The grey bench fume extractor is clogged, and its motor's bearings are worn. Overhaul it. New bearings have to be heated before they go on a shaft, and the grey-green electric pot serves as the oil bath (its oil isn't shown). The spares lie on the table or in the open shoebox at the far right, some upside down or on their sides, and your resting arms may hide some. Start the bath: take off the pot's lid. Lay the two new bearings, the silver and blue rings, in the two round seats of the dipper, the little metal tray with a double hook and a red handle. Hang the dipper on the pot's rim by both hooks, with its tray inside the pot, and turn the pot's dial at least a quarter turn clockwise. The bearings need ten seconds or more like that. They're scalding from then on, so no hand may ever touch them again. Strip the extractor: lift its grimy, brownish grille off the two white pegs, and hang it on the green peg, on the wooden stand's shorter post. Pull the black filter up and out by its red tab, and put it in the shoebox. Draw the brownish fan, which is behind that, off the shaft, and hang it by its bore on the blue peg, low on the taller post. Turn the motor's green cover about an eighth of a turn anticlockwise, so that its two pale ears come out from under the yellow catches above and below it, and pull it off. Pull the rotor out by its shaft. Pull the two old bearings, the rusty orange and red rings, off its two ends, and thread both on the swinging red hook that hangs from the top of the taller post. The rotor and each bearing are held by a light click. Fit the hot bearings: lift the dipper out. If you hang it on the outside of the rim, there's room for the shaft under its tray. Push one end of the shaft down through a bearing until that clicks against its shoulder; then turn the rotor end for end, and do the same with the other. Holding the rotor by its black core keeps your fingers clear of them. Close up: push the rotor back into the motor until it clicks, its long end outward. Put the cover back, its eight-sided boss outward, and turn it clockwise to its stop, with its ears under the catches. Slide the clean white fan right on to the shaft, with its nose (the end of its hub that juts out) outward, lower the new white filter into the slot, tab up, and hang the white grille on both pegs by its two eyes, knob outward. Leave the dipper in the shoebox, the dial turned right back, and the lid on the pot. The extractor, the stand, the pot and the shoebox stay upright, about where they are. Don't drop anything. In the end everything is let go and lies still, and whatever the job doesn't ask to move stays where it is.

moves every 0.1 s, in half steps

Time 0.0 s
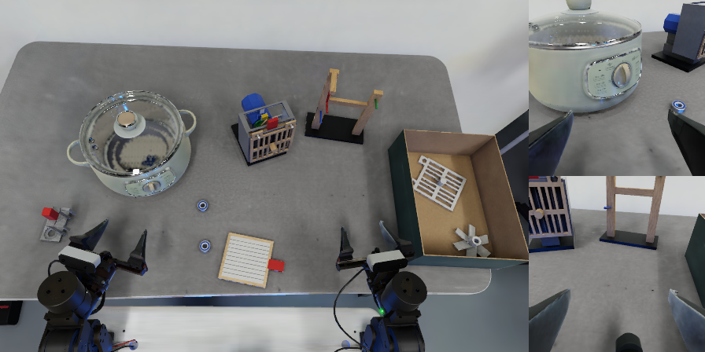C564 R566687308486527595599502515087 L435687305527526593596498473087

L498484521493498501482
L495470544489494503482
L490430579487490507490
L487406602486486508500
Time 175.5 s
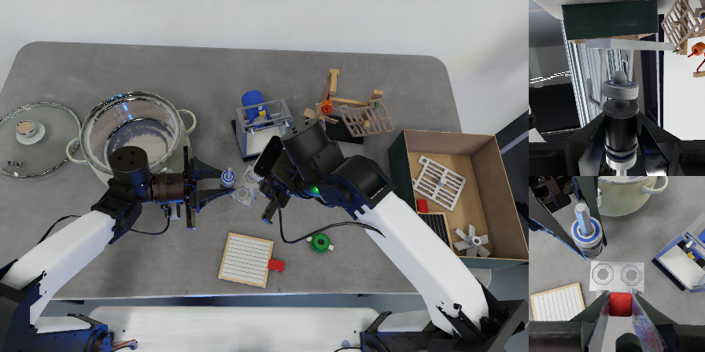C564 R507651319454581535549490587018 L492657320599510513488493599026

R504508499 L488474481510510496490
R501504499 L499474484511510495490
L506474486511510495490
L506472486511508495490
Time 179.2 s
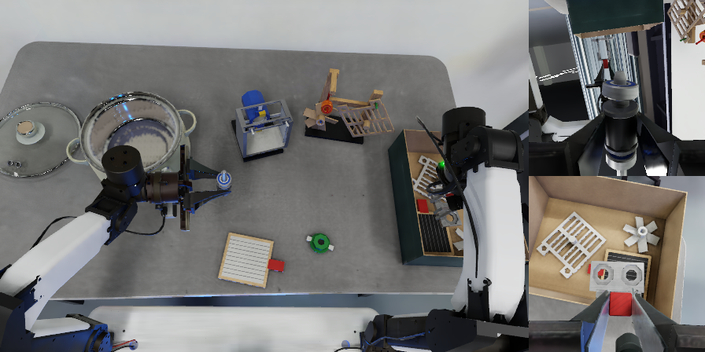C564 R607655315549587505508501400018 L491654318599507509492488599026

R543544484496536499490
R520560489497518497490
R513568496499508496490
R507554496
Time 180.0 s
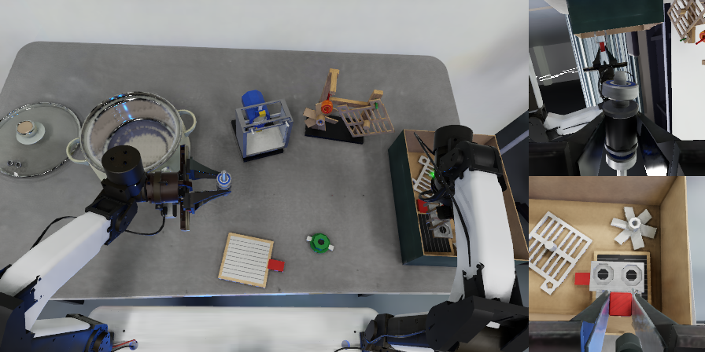C564 R611671314549587499497501400018 L491654318599507509492488599026

R507498490
R507498490
R504498490
R506498492
R504498493
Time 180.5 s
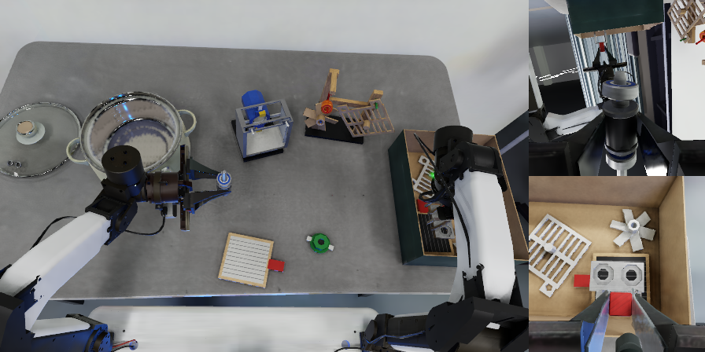C564 R611670314550586499497500400018 L491654318599507509492488599026

R501498496
hold
hold
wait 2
R500518500
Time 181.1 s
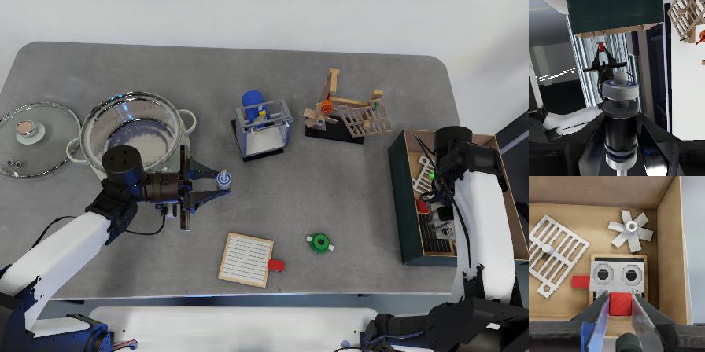C564 R611671313551586498496499400018 L491654318599507509492488599026

R500536500
R500554503
R500560506
R501548507
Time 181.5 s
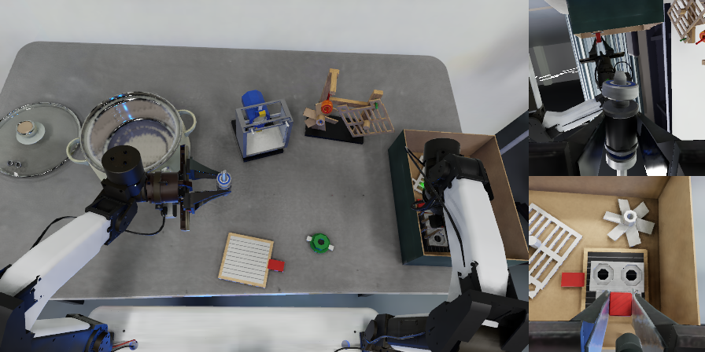C564 R611681312551586496496498400018 L491654318599507509492488599026

R501534507
R501520507
R501516504
R501510504
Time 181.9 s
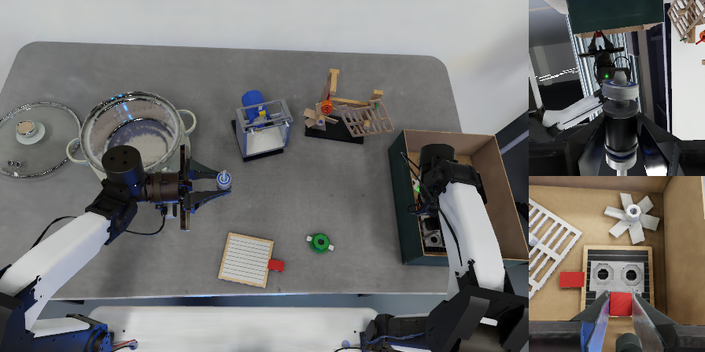C564 R611684312551586497496499400018 L491654318599507509492488599026

R500506503
R499502504500500500517
R500502503500500500517
R500502503500500500514
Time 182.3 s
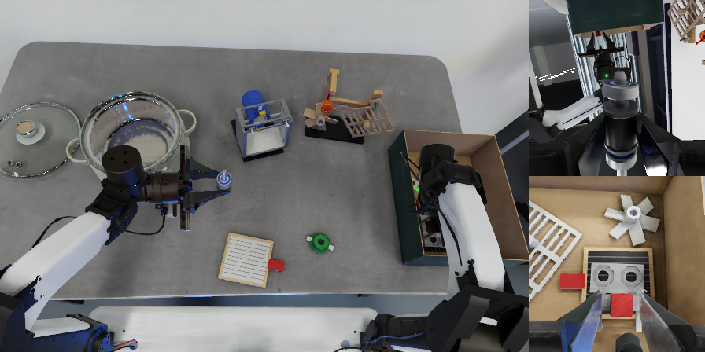C564 R612684312552586497496499400032 L491654318599507509492488599026

R497504503
R497504503
R499504501
hold
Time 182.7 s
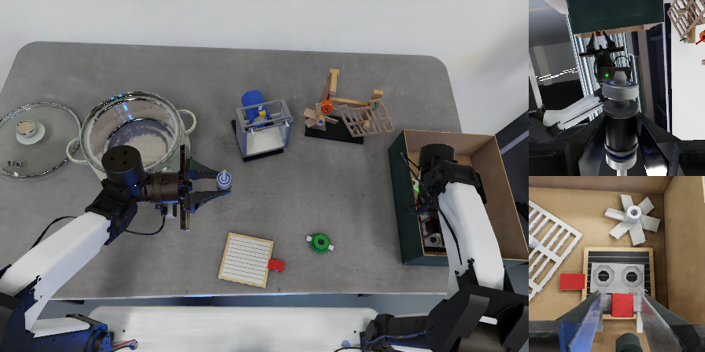C564 R612685312552586497496499400033 L491654318599507509492488599026

hold
hold
hold
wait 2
R493478498 L504502510514496506490
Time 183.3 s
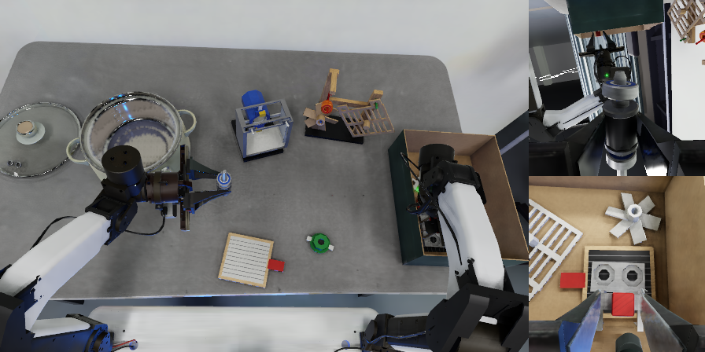C564 R611684313551586497496499400033 L491654318599507510491487599026

R486454500 L508504523530490510490
R484428498 L514508537549484516490
R483414494 L515512547563482519490
R480406491500496500500 L516510551569480522490
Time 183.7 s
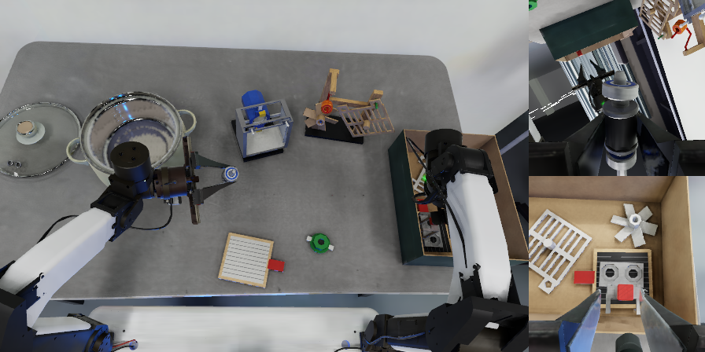C564 R609671314551586500497501400033 L494655325597512522485458590026

R475404491500490497500 L516508554572478522490
R442438495512468489500 L516504554575478522490
R414472497523448483500 L516504554575478522490
R398486504530436479500 L516500554575478522490
